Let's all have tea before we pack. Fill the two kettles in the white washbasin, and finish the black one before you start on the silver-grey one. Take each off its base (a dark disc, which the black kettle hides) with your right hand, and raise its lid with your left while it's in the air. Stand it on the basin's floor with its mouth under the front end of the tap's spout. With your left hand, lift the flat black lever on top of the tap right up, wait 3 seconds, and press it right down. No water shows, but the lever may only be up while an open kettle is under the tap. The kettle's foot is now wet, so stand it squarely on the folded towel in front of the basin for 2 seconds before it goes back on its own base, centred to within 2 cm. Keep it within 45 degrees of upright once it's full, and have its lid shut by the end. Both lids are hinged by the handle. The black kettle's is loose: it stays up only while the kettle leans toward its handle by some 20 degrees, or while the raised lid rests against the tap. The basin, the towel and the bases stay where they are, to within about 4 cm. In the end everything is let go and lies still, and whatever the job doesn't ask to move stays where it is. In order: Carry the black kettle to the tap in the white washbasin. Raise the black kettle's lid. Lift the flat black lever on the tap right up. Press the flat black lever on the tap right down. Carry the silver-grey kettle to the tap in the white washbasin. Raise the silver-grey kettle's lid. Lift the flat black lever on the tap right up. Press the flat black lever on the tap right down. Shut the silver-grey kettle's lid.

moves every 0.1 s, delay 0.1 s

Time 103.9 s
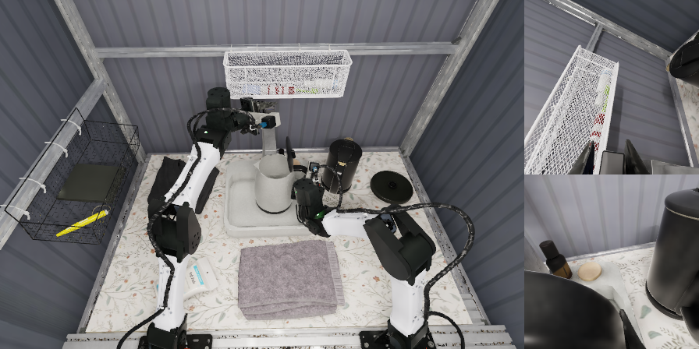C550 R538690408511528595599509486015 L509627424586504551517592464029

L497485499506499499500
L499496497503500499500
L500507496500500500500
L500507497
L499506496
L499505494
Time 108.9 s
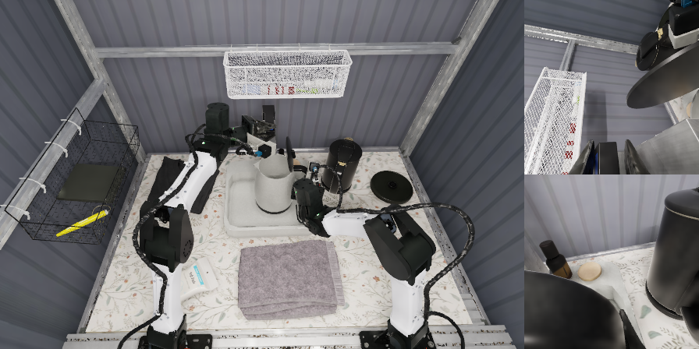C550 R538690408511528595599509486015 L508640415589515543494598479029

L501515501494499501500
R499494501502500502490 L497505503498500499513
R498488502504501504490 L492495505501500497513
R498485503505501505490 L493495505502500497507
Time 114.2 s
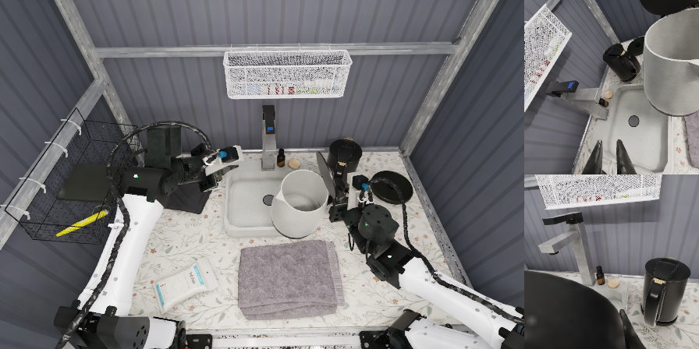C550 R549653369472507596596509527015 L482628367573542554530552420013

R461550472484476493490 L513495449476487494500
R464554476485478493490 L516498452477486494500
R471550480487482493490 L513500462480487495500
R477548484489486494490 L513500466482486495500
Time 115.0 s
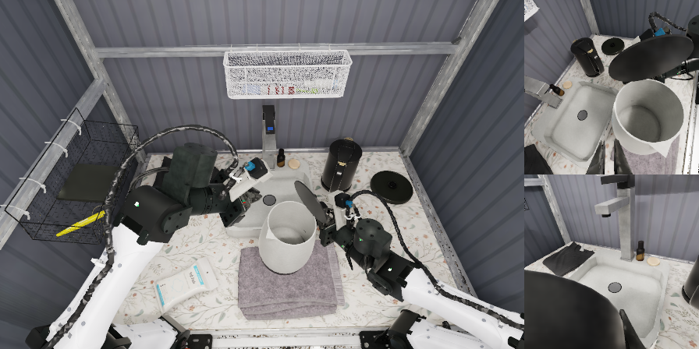C550 R536665358447519583585511552015 L498625340569556547544518412009

R492551495495495497490 L515498477486483496500
R494552495495496497490 L517502489487484498490
R496550495496496497490 L519506499489486500491
R497543495496497498490 L515509505491488501500
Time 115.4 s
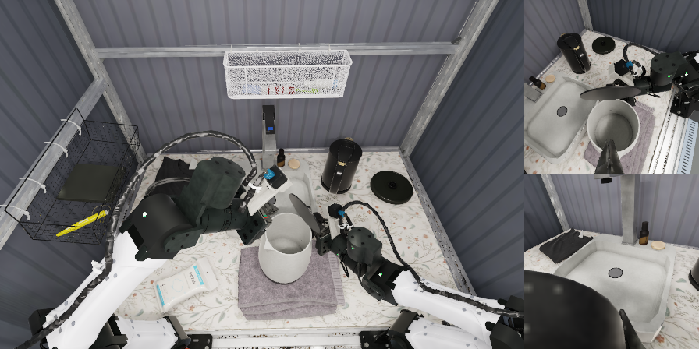C550 R535678357447523581585510552015 L507624330567559545552506415000

R498540494496497497490 L514511509493491502500
R499533494496497497490 L512507511495493502500
R499531495496497497490 L512504511497495501500
R500530495496497496490 L509503507498497501500
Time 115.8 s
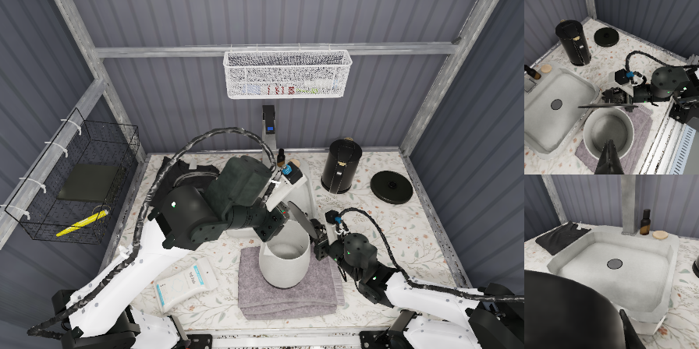C550 R535685357447525581585510552015 L513627333562565545558502418000

R500528494495497496490 L506504505498498501500
R501526494495497496490 L506501505
R501525494495497496490 L506501505499498501500
R501525494495497496490 L506502505
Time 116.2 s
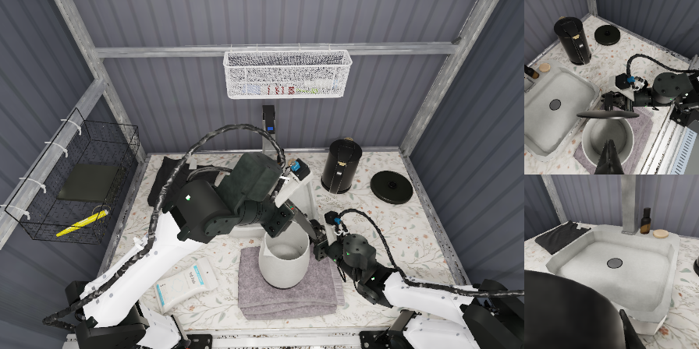C550 R535686357447525581585510552015 L516629335560566545559501419000

R501525493495497496490 L506503505
R500523494495497496490 L505503504499499501500
R499515495497497497490 L505502504
R499514495497497497490 L503501503
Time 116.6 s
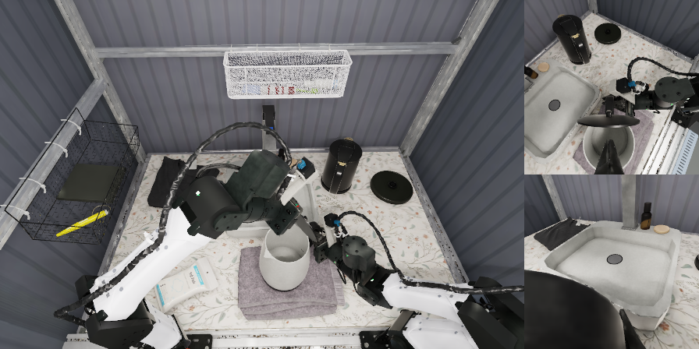C550 R535689356447526581585510552015 L518630337559568544559501419000

R500513495497498497490
R500513496497498496490
R500512496496499496490
R501512497496499496490
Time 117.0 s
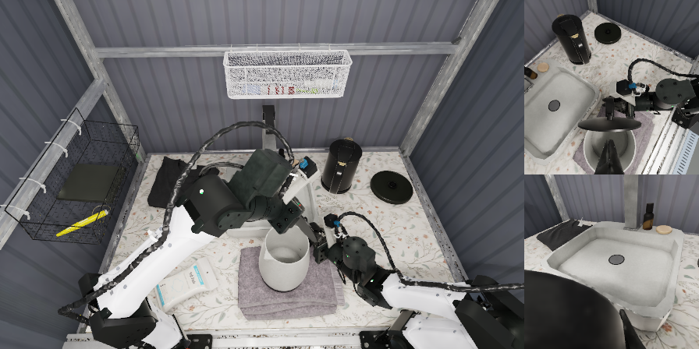C550 R535689356446526580584510554015 L519630337559568544559501419000

R502512497497499496490
R502512497497500496490
R502511497497500496490
R502511498497500496490
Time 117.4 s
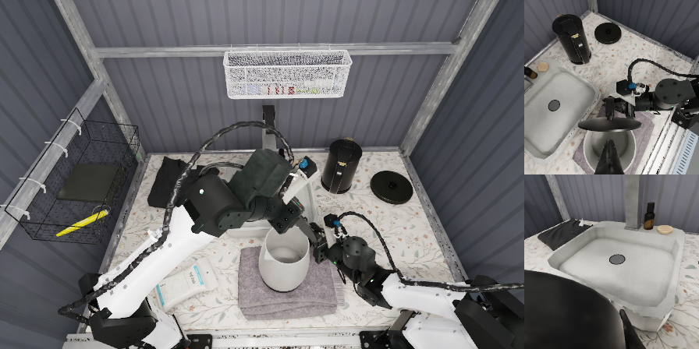C550 R534689356445526580584511554015 L519630337558568544559501420000

R502511498497500496490
R502511498497500496490
R502511498497500496490
R502510498497500496490
R502510498497500497490
R502510498497500497490
R502509498498500497490
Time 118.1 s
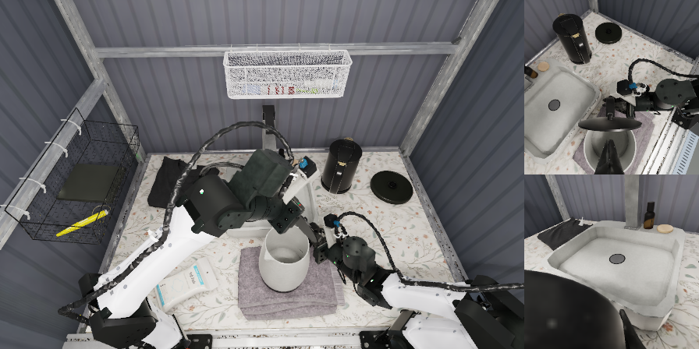C550 R534689356445526580584511554015 L519630337558568544560501420000

R502509498498500497490
R502509498498500497490 L500498500
R502509498498500497490 L500498500
R502509498498500497490
R502508498498500497490
R502508498498500497490
R501508498498500497490
R501507498498500497490
R501507498498500497490
R500493502502501501490 L508503506499500502500
R499478505505502505490 L517507512498500503500
R499478505505502505490 L526513519496501505500
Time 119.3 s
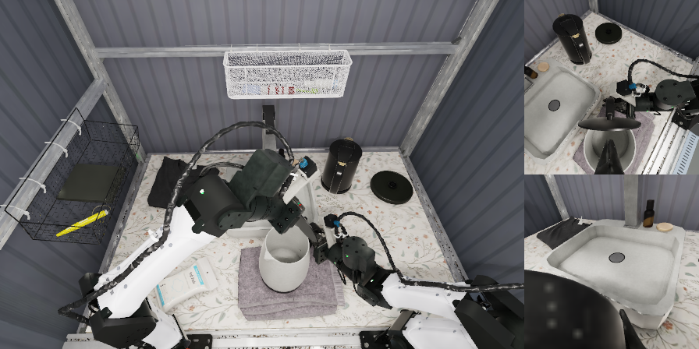C550 R535690356446527580584511553015 L520630338559568545560501420000

R499479505505502505490 L531525524494501507500
R498479505505502505490 L523536518494501508500
R498479506506501505490 L513541509495501507500
R498479506506501505490 L500538500497501504500
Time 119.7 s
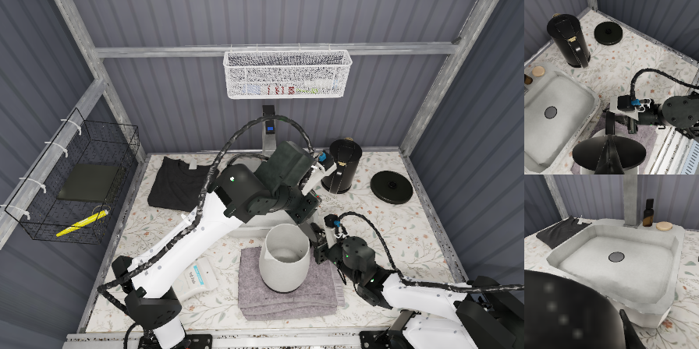C550 R535690356446527580584512553015 L528635344556571542560501420000

R498479505506501505490 L494533495
R498479505506501505490 L482520486
R498479505506501505490 L475509481503501496500
R498479505506501505490 L481502486503501496500
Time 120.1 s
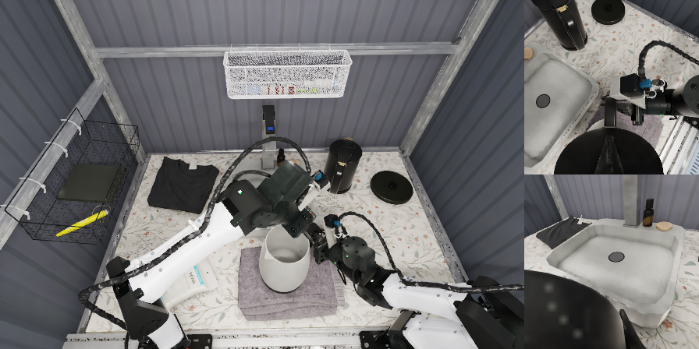C550 R535690356446527580584512553015 L524649342552576540560501420000

R498480505505501505490 L482508487502501497500
R498480505505501505490 L482518487
R498481505505501505490 L486521489
R498481505505501505490 L485523489
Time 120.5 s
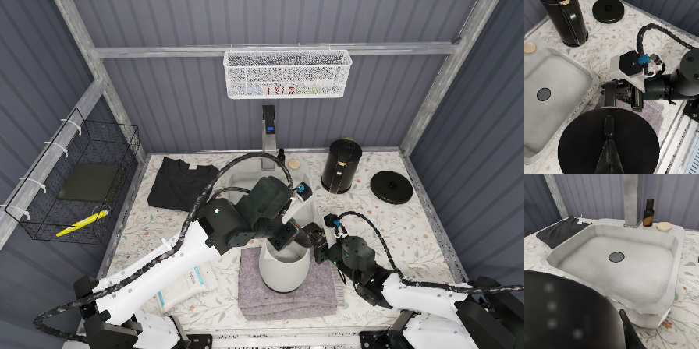C550 R535689356446527580584511553015 L517652336554573541560501420000

R498482504505501505490 L488524491
R498482504505501505490 L489525491
R499490502502500503490 L491523493
R499497500500500502490 L495519496
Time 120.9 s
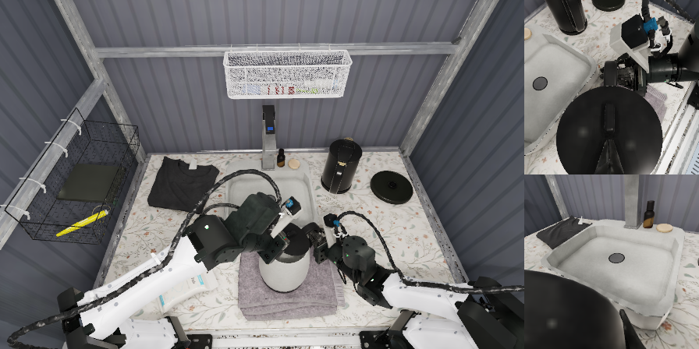C550 R535689356446527580584510554015 L512659333554573542560501420000

R499502499499500500490 L494522495
R499503498 L496517496
R499503498 L497514497
R499503499 L498512498
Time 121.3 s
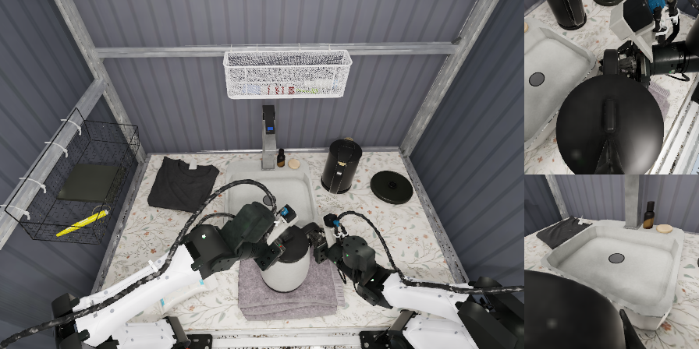C550 R535689356446527580584510554015 L510664331555573542560501420000

R499503499 L498514498
R499503499 L497514497
R499503499 L497514497
R499503499 L497513497
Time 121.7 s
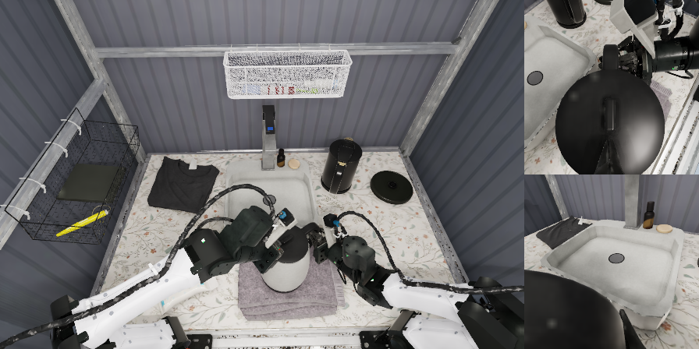C550 R535689356446527580584510554015 L509666331555572542560501420000

R499503499 L497512498
R500503499 L498510498
R500502499 L498510498498501503500
R500503499 L498510498498501503500
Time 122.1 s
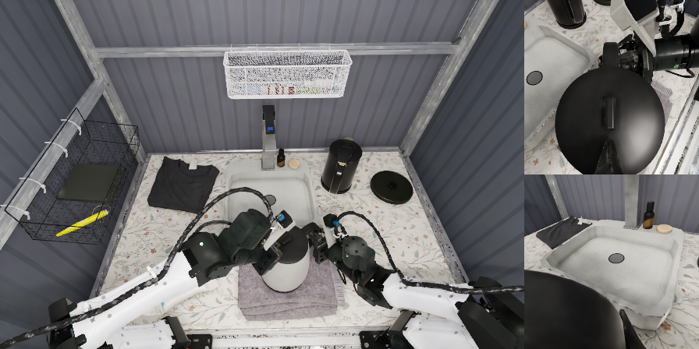C550 R535689356446527580584509554015 L509667331556571543560501420000

R500502499 L498510498498501503500
R500502499 L498510498498501503500
R500502499 L498510498498501503500
R500502499 L498510498498501503500
R500502499 L498510498498501503500
L498509498498501503500
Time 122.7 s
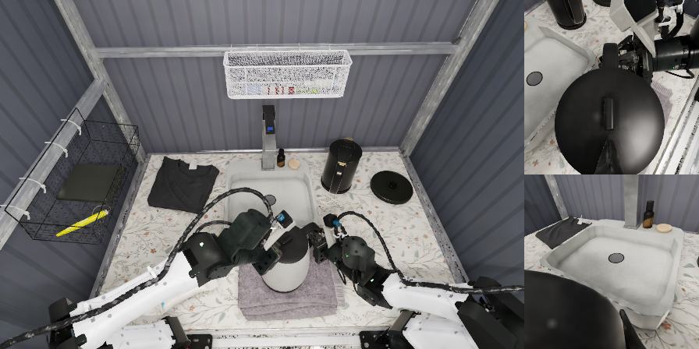C550 R535689356446527580584510553015 L509667331556571543560501420000

L498509498497501503500
L497509498497500503500
L498509498497500503500
L498508498497500503500
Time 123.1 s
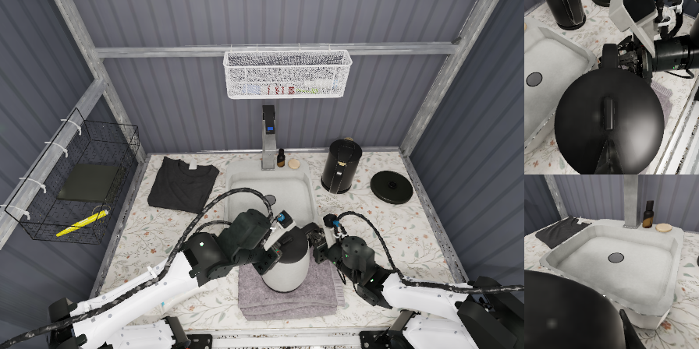C550 R535689356446527580584510553015 L509667331557570543559502419000

L498508498497500503500
R499495501501500502490 L494493496498500502500
R498488502503500504490 L491478493500500501500
R497483503504500506490 L488467492500500500500
R496479503506500507490 L484455493502499498514
R496474504507500508490 L482443495505498494514
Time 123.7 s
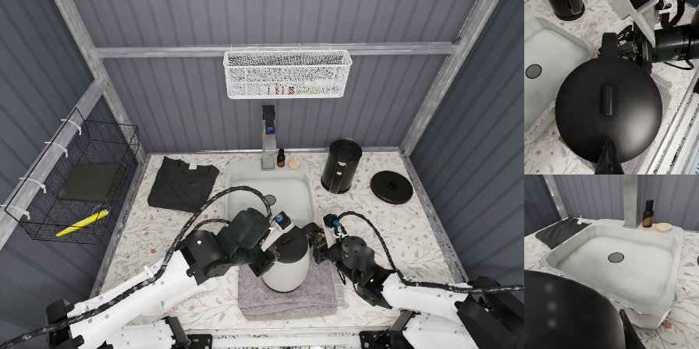C550 R535689356446527580584511553015 L506667329553575540559501419001

R496472505508500509490 L483441497507497492511
R496473505507500508490 L478440497508496490520
R496473505507500508490 L475441498509496490520
R497474505507500508490 L480451500508496490511
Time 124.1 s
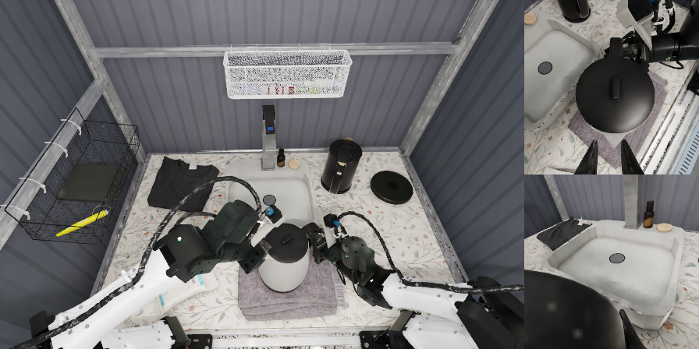C550 R534689356446527580584511553015 L500657327552575541561501421027

R497473505507500508490 L483452500509497490520
R497474505508500508490 L485454499508498491520
R497474505508500508490 L485453501509498491511
R497475505507500507490 L488455501509498490500
